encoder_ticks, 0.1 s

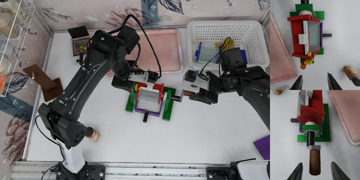R joints 11 85 68 -54 -35 -61, 295 -151 179, 14 61 -78, 98 -22 0, 49. L joints -30 113 120 -93 11 72, 307 83 227, -4 -20 -98, -97 23 0, 42. Camera -11 7 905, 40 8 -91, 2 -100 -8
2176,3020,2820,1432,1655,1353,49,1702,3338,3418,988,2170,2869,42

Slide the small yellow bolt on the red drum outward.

2191,3024,2791,1476,1668,1380,50,1702,3338,3418,988,2171,2869,41
